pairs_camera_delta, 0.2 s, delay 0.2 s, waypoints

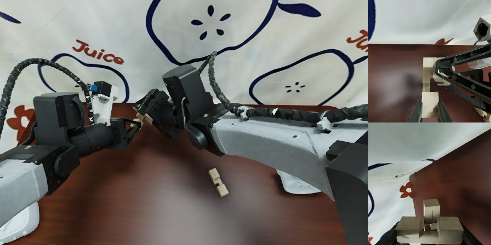R -94 -22 536, -69 -7 72, 55 60 58, 69. L -126 8 528, 52 -22 82, 84 0 -54, 19. Camera 552, -4 -53 -85

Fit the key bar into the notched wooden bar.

R: position x=+2 y=+10 z=+8 rotation rx=+1.0 ry=-4.9 rz=+3.0 grip=-42 | L: position x=+2 y=+0 z=+0 rotation rx=-0.1 ry=+0.7 rz=+0.1 grip=-19
